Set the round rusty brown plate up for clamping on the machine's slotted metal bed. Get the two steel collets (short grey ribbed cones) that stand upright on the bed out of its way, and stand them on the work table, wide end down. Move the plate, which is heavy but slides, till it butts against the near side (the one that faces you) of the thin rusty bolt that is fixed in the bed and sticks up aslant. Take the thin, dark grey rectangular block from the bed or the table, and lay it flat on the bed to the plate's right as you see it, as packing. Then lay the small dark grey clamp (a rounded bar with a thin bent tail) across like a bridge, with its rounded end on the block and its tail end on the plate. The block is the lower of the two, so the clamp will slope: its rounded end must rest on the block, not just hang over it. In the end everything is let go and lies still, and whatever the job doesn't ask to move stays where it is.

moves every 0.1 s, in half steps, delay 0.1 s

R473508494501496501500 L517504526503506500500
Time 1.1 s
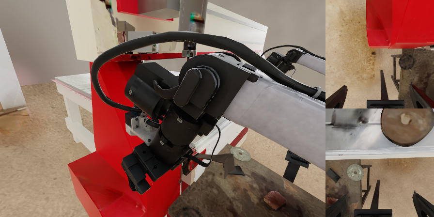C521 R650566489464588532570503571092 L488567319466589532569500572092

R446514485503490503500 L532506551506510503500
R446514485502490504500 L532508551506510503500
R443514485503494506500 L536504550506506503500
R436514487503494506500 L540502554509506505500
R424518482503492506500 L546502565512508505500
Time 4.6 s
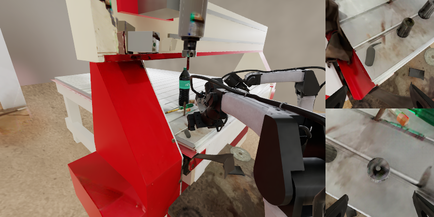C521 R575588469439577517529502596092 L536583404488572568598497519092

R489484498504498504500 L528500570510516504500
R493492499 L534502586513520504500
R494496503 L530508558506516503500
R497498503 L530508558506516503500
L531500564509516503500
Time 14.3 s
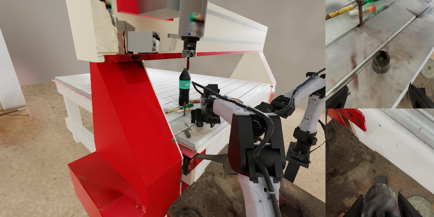C521 R590613415435575512509492599048 L545589435500563578600500500086

R495504479506508517490 L504524523
R495516482506508514490 L504522523500500500493
R492522479506508517490 L504516528503500500493
R495534470508506515490 L506518535503500500493
R496522480508506512490 L507520525
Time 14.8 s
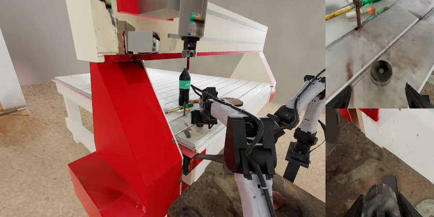C521 R592625407433573511506490599048 L545593441500562579600500500077

R494520480506508514490 L506522520500500500495
R488520475505508518490 L506516517
R490534466505506515490 L505512518
R494522480506506511490 L503510514
R491520481506508514490 L503512511
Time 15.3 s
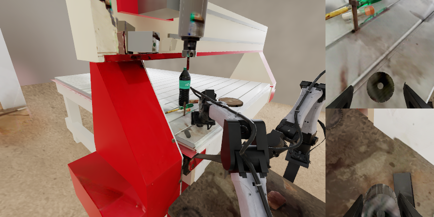C521 R595638400433574511503488599048 L546596446500561579600500499073

R486520474505508518490 L505514513
R490536464506506517490 L505516513
R494524478505506513490 L504518507
R488522486505508515490 L504516501
R480518489503508517490 L504510498
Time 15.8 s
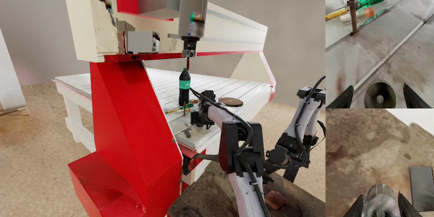C521 R596650394432572511501486599048 L546597448500561580600500499073

R483520489505508515490 L503506497
R486518495505508513490 L503508497
R480506498502508515490 L503508497
R479500499502508515490 L501508499
R479498499503508514490 L500506500
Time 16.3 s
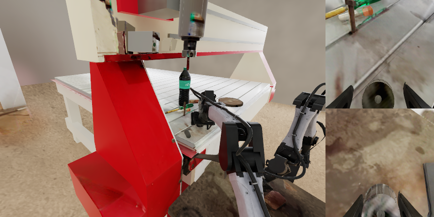C521 R596659393431572511501486599048 L547598448501561579600500499073

R479494499503508514490 L499506499
R477484498502508515490
R479488499501506514490
R479494499502506513490
R482498502502506510490
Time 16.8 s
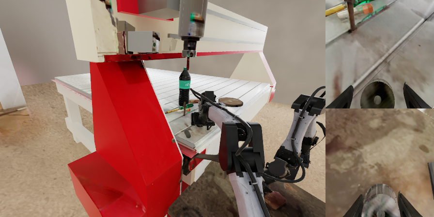C521 R596661392429570511502485599048 L547598448500562579600500499073

R483504503503506508490
R484504499500504506490 L500500500500500500493
R486502501 L500500500500500500493
R486502501 L500498500500500500486
R486502501 L500500500500500500486
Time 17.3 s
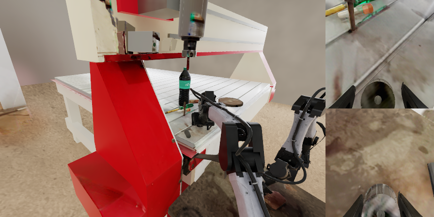C521 R596661392428568513502484599048 L546598448500562579600500500062

R486502501 L500500500500500500486
R486502501 L500500500500500500486
R486502501 L501500499500502500486
R486502501 L504500498501502499486
R486502501 L504500498500502497486
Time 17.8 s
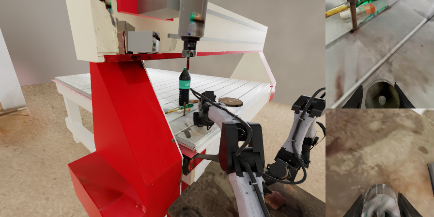C521 R595661392428568513502484599048 L546598448499561579600501501044

R486502501 L503500497499502499493
R486502501 L503500497499502499493
R486502501 L503498497499502499493
R486502501 L503500497
R486502501 L503498497
R486502501 L503498497
R486502501 L503498497
R486502501
R486502501 L504498498
R486502501 L503496500
R486502501 L503496500
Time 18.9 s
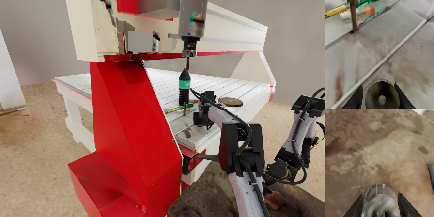C521 R595661392428568513502484599048 L546598448499561579600501501044

R486502501 L503496500
R486502501
R486502501
R486502501
R486502501
R486502501
R486502501
R486502501
R486502501
R492502500
R497502500
R497502500500504503524
R497502500500504503524
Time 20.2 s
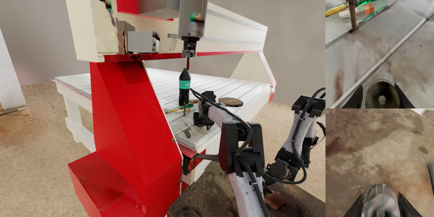C521 R596661392428568512502484599055 L546598448499562579600501500044

R494500503500504503515
R487488502499506507500
R484484499499506507500
R486484501499506507500
R493448499499506507500 L501466487
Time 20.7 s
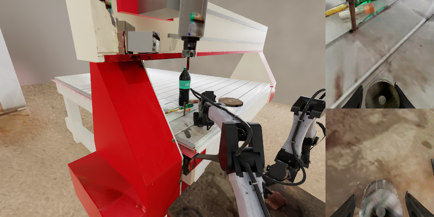C521 R597663393429569512502484599070 L546598448499562579600501500044

R500412497499504507500 L503432473
R500382492496502510500 L514422456
R498370485492500514500 L521414448513498504490
R507382487496500510500 L527410438517496505490
R508416491499500507500 L515410454520494505490
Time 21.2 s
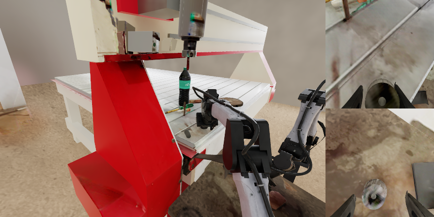C521 R599648393430570514503483599070 L552596437504567574600499496044

R507418498495500509500 L511424453520490505490
R510412510495500509500 L511446447519488506490
R512398517495500509500 L516464433514488508490
R508418512495500509500 L508460450514486508490
R511436529496500507500 L507454452514486508490
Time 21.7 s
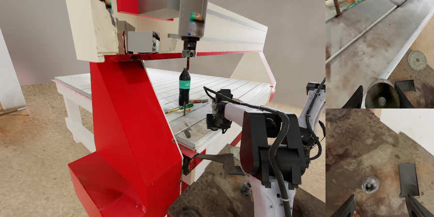C521 R602633395428569512503485599070 L561593424507565575600499492044

R519448553 L504452449517484508490
R524444571 L509456437519484509490
R513450550 L504454455517484508490
R515454549499494504500 L503456453517484508490
R520458557499492501500 L502462450517482508490
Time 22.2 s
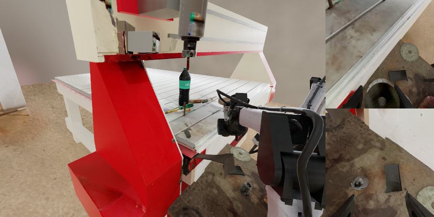C521 R606625405427568513506487599070 L568592412507564577600500491044

R525452570500494500500 L509468437517482508490
R516456545500492503500 L503460456519482506490
R517460543500490503500 L500460456519482506490
R523464554500490500500 L500464453519480506490
R526456566501492501500 L509470440517482508490
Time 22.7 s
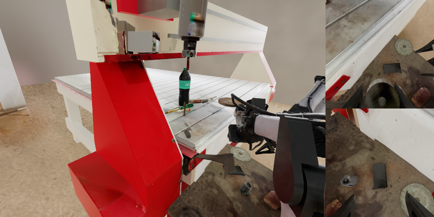C521 R610618419428568513507489599070 L575593399506563578600502491044

R517460543500490503500 L500466459519482506490
R517464540501488501500 L497472462519480506490
R523464549500488500500 L496482458519480506490
R523452560500490503500 L506494443519480506490
R514456538500488506500 L497484462517480505490
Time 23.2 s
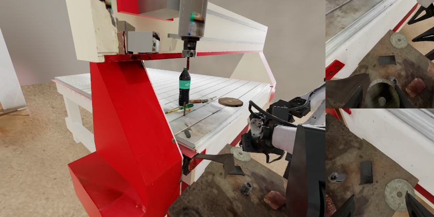C521 R615611433428569513509490599070 L583596385505561579599504490044

R511454535500486506500 L492494471519480504490
R514446543500486506500 L489508474520478505490
R513430556500486508500 L496526461519480506490
R501428534501484514500 L489514474516480506490
R503432532501482514500 L480518487517480505490
